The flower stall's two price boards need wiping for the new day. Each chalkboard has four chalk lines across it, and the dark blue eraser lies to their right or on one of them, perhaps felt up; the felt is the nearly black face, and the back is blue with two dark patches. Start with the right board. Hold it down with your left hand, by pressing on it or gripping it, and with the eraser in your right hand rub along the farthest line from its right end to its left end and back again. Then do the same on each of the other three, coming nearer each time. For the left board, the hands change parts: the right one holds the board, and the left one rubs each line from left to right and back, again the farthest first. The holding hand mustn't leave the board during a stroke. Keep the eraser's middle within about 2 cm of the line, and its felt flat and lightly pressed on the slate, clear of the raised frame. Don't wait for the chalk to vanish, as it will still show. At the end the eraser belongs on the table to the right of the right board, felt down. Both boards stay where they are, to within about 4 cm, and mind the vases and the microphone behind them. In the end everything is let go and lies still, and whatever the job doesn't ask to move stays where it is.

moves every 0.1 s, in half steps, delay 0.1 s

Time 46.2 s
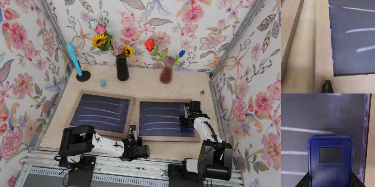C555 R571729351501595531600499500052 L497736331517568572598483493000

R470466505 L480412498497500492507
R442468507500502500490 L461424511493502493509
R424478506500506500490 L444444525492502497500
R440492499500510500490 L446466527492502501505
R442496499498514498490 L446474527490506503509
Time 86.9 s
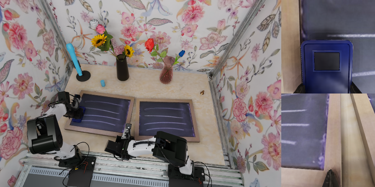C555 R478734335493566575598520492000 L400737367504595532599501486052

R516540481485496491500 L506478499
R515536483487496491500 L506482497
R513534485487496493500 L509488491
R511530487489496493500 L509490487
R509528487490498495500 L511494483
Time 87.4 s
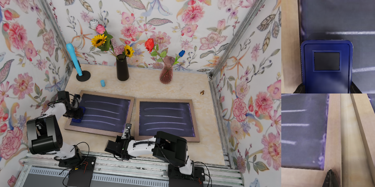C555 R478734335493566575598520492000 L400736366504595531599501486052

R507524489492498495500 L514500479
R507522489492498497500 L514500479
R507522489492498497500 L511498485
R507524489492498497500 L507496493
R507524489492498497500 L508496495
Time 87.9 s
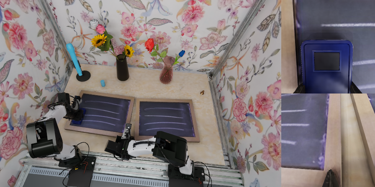C555 R478734335493566575598520492000 L402736363504595531599501485052

R507522489492498497500 L508496495
R507524489492498497500 L508496495
R507522489492498497500 L506496496
R507522489492498497500 L504496496
R507524489492498497500 L502498496
R507522489492498497500 L502500496
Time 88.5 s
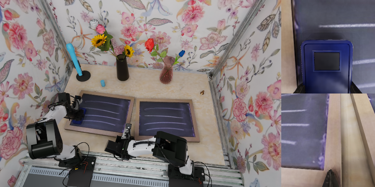C555 R478734335493566575598520492000 L402735363504595532599501484052

R507524489492498497500 L500502496
R507522489492498497500
R507524489492498497500
R507522489492498497500
R507524489492498497500
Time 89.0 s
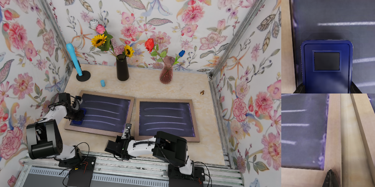C555 R478734335493566575598520492000 L403735363504595531599501485052

R507524489492498497500
R509528487490498495500 L499508492498500500490
R513534485487496493500 L501518484496500500490
R515536483487496491500 L514520479494498499490
R516540481485496491500 L525514482496496496490
R517540483485496491500 L542514480494496497490
R517540483485496491500 L553514481494496497490
R516540481485496491500 L559512481492496497490
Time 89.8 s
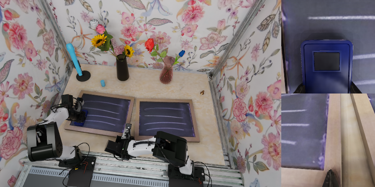C555 R478734335493566575598520492000 L407737361504595531599501485052

R517540483485496491500 L555512481492496497490
R516540481485496491500 L553510483494494499490
R516540481485496491500 L553510483494494499490
R516540481485496491500 L555510483494494499490
R516540481485496491500 L553510485494494499490
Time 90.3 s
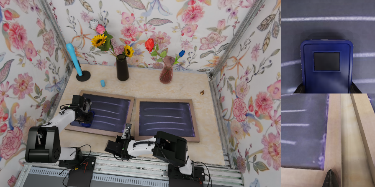C555 R478734335493566575598520492000 L418737359504595530599501484052

R516540481485496491500 L551510486494492499490
R516540481485496491500 L551510486494492499490
R517540483485496491500 L551510486494492499490
R517540483485496491500 L551510488494494499490
R516540481485496491500 L551510490494494499490
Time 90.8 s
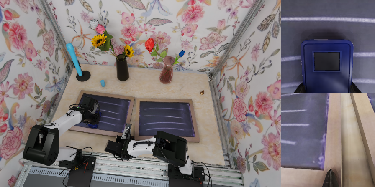C555 R478734335493566575598520492000 L430737357504595530599501484052

R516540481485496491500 L553508491494494499490
R516540481485496491500 L555508491494494499490
R516540481485496491500 L555508491494494501490
R516540481485496491500 L553508489494494501490
R516540481485496491500 L553508491494494499490
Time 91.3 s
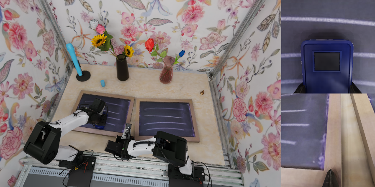C555 R478734335493566575598520492000 L440737356504595531599501484052

R516540481485496491500 L553508489496494500490
R517540483485496491500 L555508489496494500490
R516540481485496491500 L557508487496494500490
R516540481485496491500 L553508489494494501490
R516540481485496491500 L553508489494494501490
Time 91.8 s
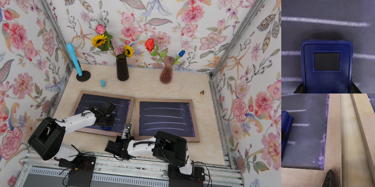C555 R478734335493566575598520492000 L452737354504595531599501484052

R516540481485496491500 L553508489494496501490
R516540481485496491500 L549508488496498500490
R516540481485496491500 L543508490496500500490
R517540483485496491500 L511510493494500504490
R516540481485496491500 L484512499495502506490
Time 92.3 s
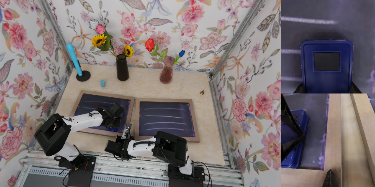C555 R478734335493566575598520492000 L461737352504595530599500484052

R516540481485496491500 L458514504495502508490
R516540481485496491500 L440514505495502508490
R516540481485496491500 L428514504495502508490
R516540481485496491500 L430512504495504508490
R516540481485496491500 L436512501493506507490
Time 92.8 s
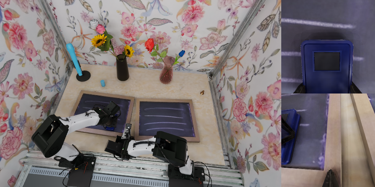C555 R478734335493566575598520492000 L455737354504595531599501486052

R517540483485496491500 L438512501493508507490
R516540481485496491500 L436512501495508506490
R516540481485496491500 L436512499495508506490
R516540481485496491500 L438512499494508504490
R517540483485496491500 L438512499495510506490
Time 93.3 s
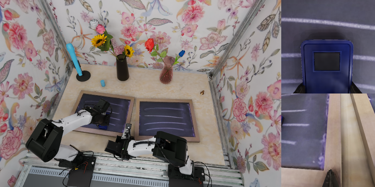C555 R478734335493566575598520492000 L442737356503595531599501487052

R517540483485496491500 L438512497495510506490
R516540481485496491500 L440512497494510504490
R516540481485496491500 L440512497494510504490
R516540481485496491500 L440512497494510504490
R516540481485496491500 L442510497494510504490
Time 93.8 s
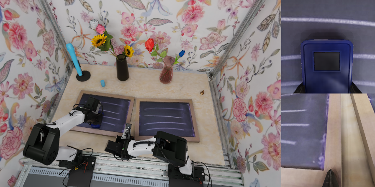C555 R478734335493566575598520492000 L430737358503595531599501486052

R516540481485496491500 L442510497494510504490
R516540481485496491500 L442510497494508504490
R517540483485496491500 L441510495494508504490
R517540483485496491500 L441510495494510504490
R516540481485496491500 L441510495494510504490
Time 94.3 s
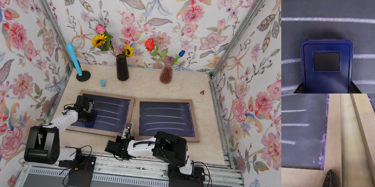C555 R478734335493566575598520492000 L420737359503595531599501487052

R516540481485496491500 L444510497494510503490
R517540483485496491500 L444510499494510503490
R516540481485496491500 L444508503496510502490
R516540481485496491500 L444508505496510502490
R517540483485496491500 L446508507494506503490
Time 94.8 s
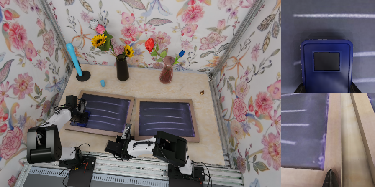C555 R478734335493566575598520492000 L409737360503595531599501487052

R517540483485496491500 L448508506494502503490
R515536483487496491500 L469498511496504502490
R513534485487496493500 L487488513
R511532485487496493500 L497482516498506500490
R511530487489498493500 L500480520
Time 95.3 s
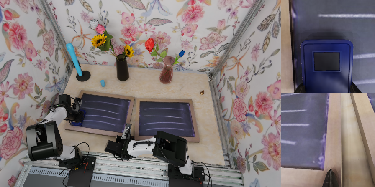C555 R478734335493566575598520492000 L402736361502595530599501487052

R509528487490498495500 L500482518
R509526487490498495500 L503486516500504500490
R507524489492498495500 L505486516
R507524489492498495500 L506484518502504498490
R507522489492498497500 L504484518
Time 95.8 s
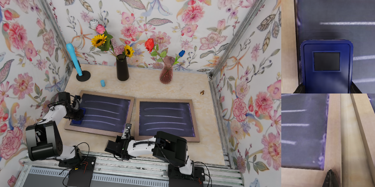C555 R478734335493566575598520492000 L402733363503595530599502486052

R507522489492498497500 L501488516
R507522489492498497500 L501492514
R507524489492498497500 L501494514
R507522489492498497500 L501494514
R507522489492498497500 L501494514
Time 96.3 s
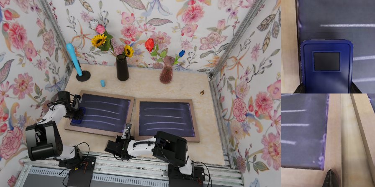C555 R478734335493566575598520492000 L402732363503595530599502486052

R507522489492498497500 L503496512
R507522489492498497500 L503500506
R507522489492498497500 L502500504
R507522489492498497500 L502500502
R507522489492498497500
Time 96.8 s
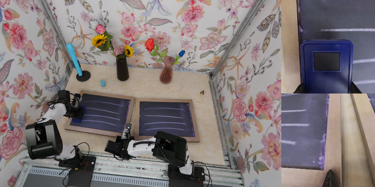C555 R478734335493566575598520492000 L403731365504595531599501486052

R507522489492498497500
R507522489492498497500
R507522489492498497500
R502500496496498498500 L514484499
R496478500500500502500 L530468497
R496470500 L556470497
R496462500 L570478494
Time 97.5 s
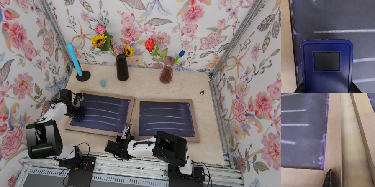C555 R478734335493567574598519492000 L406730365505595530598500482052

R496460500 L551490490500492502490
R496446496503500506500 L549498488500488502490
R493432493503500508500 L553502487498486502490
R492432495503502510500 L545504488500486504490
R496420502501502512514 L551506488500486502490
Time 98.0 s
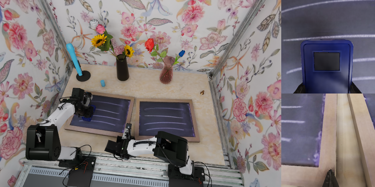C555 R480733334497569572599514491000 L422728365507595531598500478052

R504416506499502514508 L553506487500484502490
R505422508501502512505 L539506491502486504490
R516430521497500510508 L547506492502486504490
R531442533491502507511 L550506498502484504490
R527446534493500507506 L540506501502486504490
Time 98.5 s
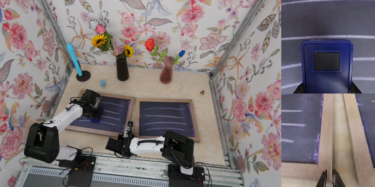C555 R482727334496573568598514490015 L434728362507595530598499479052

R533448531490498505512 L549504504502486502490
R538456527488496501512 L555498509506484501490
R530460522490494501506 L543498512506486503490
R536458527490496501512 L553498510506486501490
R539456529488494501512 L555500509506486503490
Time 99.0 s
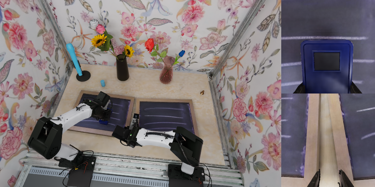C555 R491725340500581559599511486032 L448729361507596528598499479052

R530456524490494503506 L543498510506486503490
R535452529490494503512 L547500508506488503490
R537450531488494503512 L545500510506486503490
R541446539486494503517 L545502510506486503490
R544440546486494503512 L545504506506488503490
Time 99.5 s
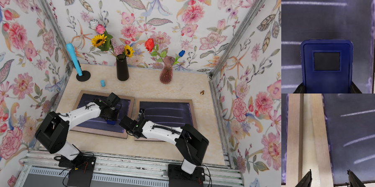C555 R501725344504588547599504485055 L460730360507596528598499480052

R542440545486492503517 L531508507506486503490
R535442537488490503512 L523510510506488503490
R526446528492490503506 L515510511506488503490
R520450522494490503512 L505512514506490503490
R516454521496492502512 L497512514508490503490
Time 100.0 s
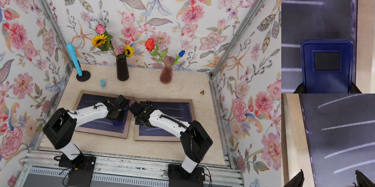C555 R510721352506594534599500484077 L468732359506596528598499481052

R514458523498494502506 L493514515508492503490
R512462523500494502500 L493514513506492503490
R510468521 L489518507504494506490
R510470521502496502500 L486520505504494506490
R504468518504496504500 L486522503504494506490
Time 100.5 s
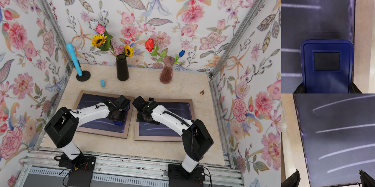C555 R514719354506596528599498486086 L469733361507595529598498482052

R498468518506496503500 L484526503504494506490
R495470516508496503500 L484526501503494506490
R493470517510498505500 L484520501503494506490
R493470517510498505500 L486514503504494506490
R494470519512498505500 L484512503504494506529
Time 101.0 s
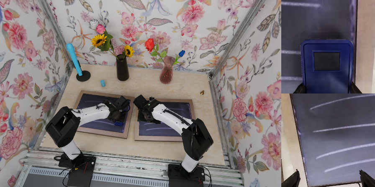C555 R515719354506596526599497487086 L469735361507595529598498482052

R495470516512498505500 L484512501503494508529
R497474512510500503500 L482512500503494508525
R499478510508500503500 L484512499503494506500
R499482510508502501500 L488510499500496504500
R501490506 L494504501
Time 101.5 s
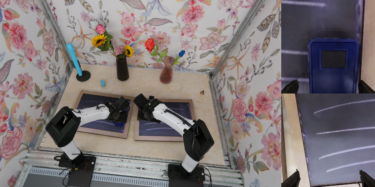C555 R514716355504596529599499488086 L468736361505595531599500484079

R502498504
hold
hold
hold
hold
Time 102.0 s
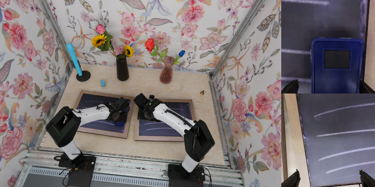C555 R515715356505595531599499488086 L467737361504595531599501485079

hold
L502484496
L501468490
L498444482
L500422478
L492406477
L480406476
L448432482
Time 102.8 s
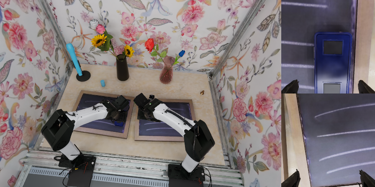C555 R514715356505595531599499487086 L467726359505595532599500485079

L423456489
L431474494
R470506499 L427488492496504504500
R440508501 L427494492496508502500
R440508503 L437496493496508502500
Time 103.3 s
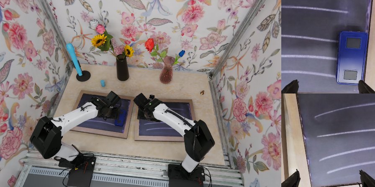C555 R513715356504595531599500487086 L456720359503595532599501488079

R426516504 L434490498498508500500
R428520502 L436490497498510498500
R438516503 L443492495498510498500
R432518502 L440490497498510498500
R430518500 L438490497498512498500
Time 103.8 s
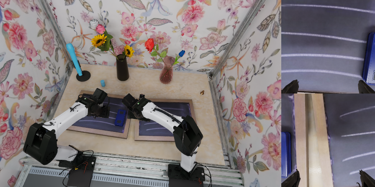C555 R499716357502595532599502488086 L441720361501595532599502490079

R440518501 L446492497498512498500
R436522497496500494500 L439492495500512498500
R433522496496500494500 L439492495500514498500
R442520499496500494500 L449492494500512498500
R437524495496500494500 L448492496500512498500
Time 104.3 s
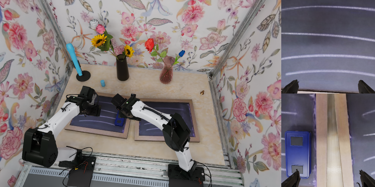C555 R485716359501595533599503487086 L427719363501595531600503491079

R445524495495500492500 L453492496500514498500
R446524497495500492500 L452490498500512496500
R463526493495500490500 L472490496502512496500
R473526490495500490500 L496490496502514496500
R479526490495500490500 L508490497502512496500
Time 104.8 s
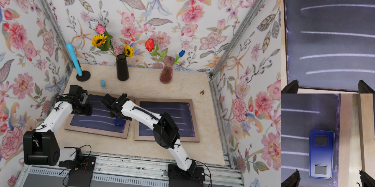C555 R473717360500595533599504487086 L416719364500595530599503489079

R475524492495500490500 L510490497502510496500
R475524492495500490500 L508490497502508496500
R479526492495500490500 L508490497502506496500
R485526489495498490500 L506490497504504496500
R487526489495498490500 L504490500
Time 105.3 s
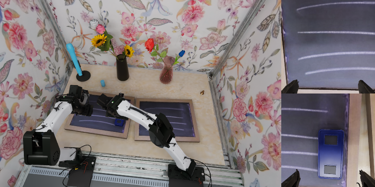C555 R468717360500595532599504486086 L417719363502595530599502485079

R485526491497498490500 L502490502
R485526491497498490500
R491528491495498490500
R497526490495498490500
R501526492495498492500
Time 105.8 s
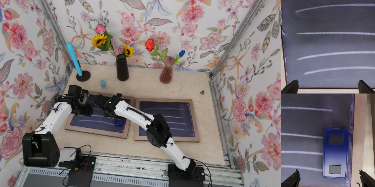C555 R466718360501595532599504487086 L418718363504595531599501484079

R501524492497498492500
R499524492497498492500
R501526490495498492500
R499524492497498492500
R499518494497500494500
R500506496
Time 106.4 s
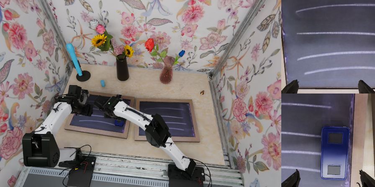C555 R466721359503595531599501487086 L418718363504595531599501484079

R498496500
R498492502
R498494502
hold
hold
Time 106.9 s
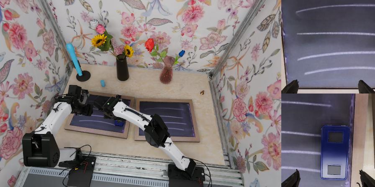C555 R466721359504595531599500487086 L418718363504595531599501484079

hold
R509520507500502500500
R515536513500506500500
R515538513
R510532517
R502526522503504506500
R506530522502504504500
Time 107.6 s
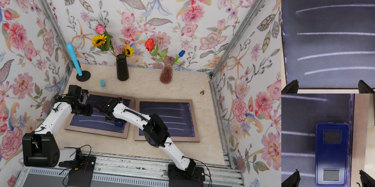C555 R466727359506595530599498486086 L418718363504595531599501484079

R510530521
R510524517
R508524517
R507524515
R507528515
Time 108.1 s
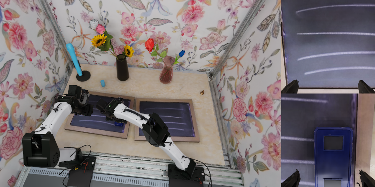C555 R467730361505595531599500485086 L418718363504595532599501484079

R511532515
R511530513
R511524511
R511518509
R511516509
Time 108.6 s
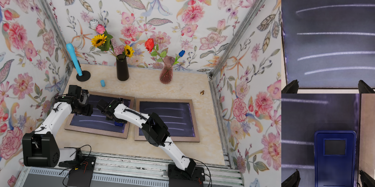C555 R467732361505595531599500484086 L418718363504595532599501484079

R511516509
R513516507
R511514507
R506510503
hold
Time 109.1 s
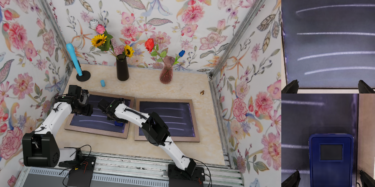C555 R468734363506595531599499484086 L418718363504595532599501484079

hold
hold
hold
R500500498498500500460
R500500498498500500460
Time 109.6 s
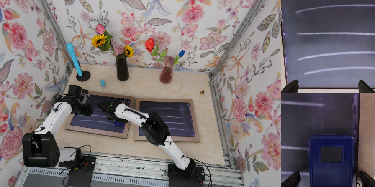C555 R468734363506595531599499484076 L418718363504595532599501484079

R500498498500500500460
R498498498500500502460
R498498498500500502460
R500500498500500500460
R500500498500500500460
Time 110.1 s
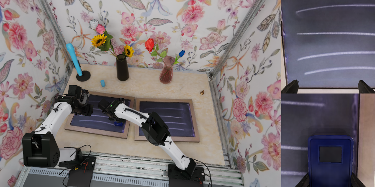C555 R468734363506595531599499484052 L418718363504595532599501484079

R500476498
R500452498
R518436498
R534426499
R562440497500498502490
R582444499503496506490
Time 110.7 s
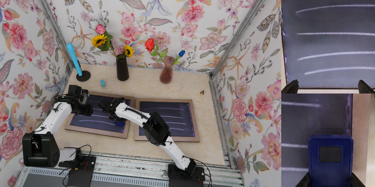C555 R471731362508595529599497485052 L418718363504595532599501484079

R563450505505496508490
R555456509507496511490
R549464510509494513490
R543470506507494511490
R547464508509494511490
